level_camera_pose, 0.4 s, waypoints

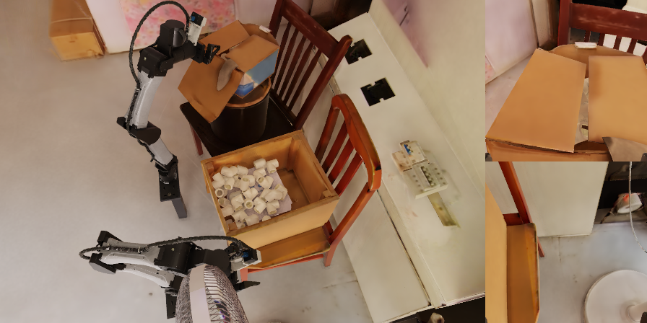R 32 1040 256, 84 53 11, 13 0 -99, 93. L -122 831 969, 57 36 74, 79 0 -61, 92. Camera 1348, 0 86 51, 100 0 0
R508760314584553511513500401093 L470708492557536574579500439092

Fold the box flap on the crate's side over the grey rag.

done
